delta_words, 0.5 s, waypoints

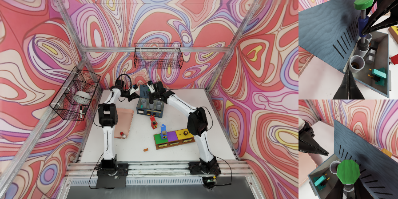R 7 708 639, -45 63 63, 83 2 56, 20. L -99 750 650, 82 52 22, 25 0 -97, 0. Camera 886, 0 77 64, 100 0 0

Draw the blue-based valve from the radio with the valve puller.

R right 7 down 4 near 8 tipaway 6 tipleft 4 close 16 L right 0
